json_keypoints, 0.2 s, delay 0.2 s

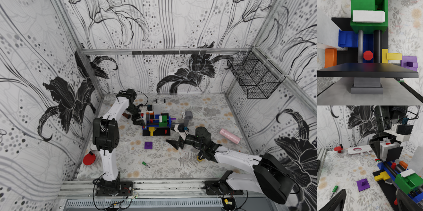R 236 -10 195, 37 91 -19, 92 -38 0, 80. L 391 160 136, 1 -48 -88, -100 -3 0, 94. Camera -129 58 895, 64 0 -77, -1 -100 -1
{"right": {"points": [190.7, -118.6, 217.3, 189.5, 9.3, 194.6, 281.5, -28.5, 194.7]}, "left": {"points": [390.1, 217.7, 241.4, 334.5, 158.3, 136.4, 448.3, 161.3, 136.3]}}

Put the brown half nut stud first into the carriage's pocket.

{"right": {"points": [221.7, -128.7, 212.6, 232.8, -9.4, 162.1, 321.1, -55.3, 172.4]}, "left": {"points": [387.5, 242.4, 290.5, 334.5, 181.4, 185.0, 448.9, 184.9, 187.6]}}
